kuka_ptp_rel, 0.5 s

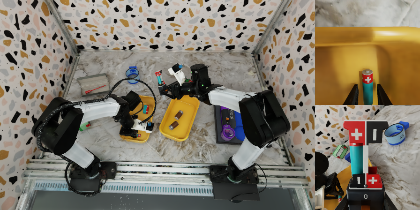R joints 26 100 55 10 -45 8, 345 -6 149, 22 89 -40, 75 -42 -52, 44. L joints -34 92 45 -44 16 63, 172 135 21, -16 -23 -96, -98 13 13, 27. Camera -136 0 842, 50 3 -87, 3 -100 -2

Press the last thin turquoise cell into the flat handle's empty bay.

R: GRIP(30.0)
L: PTP_REL {A1 -0.13, A2 -0.19, A3 -0.05, A4 -0.06, A5 -0.02, A6 -0.13}
L: GRIP(28.1)
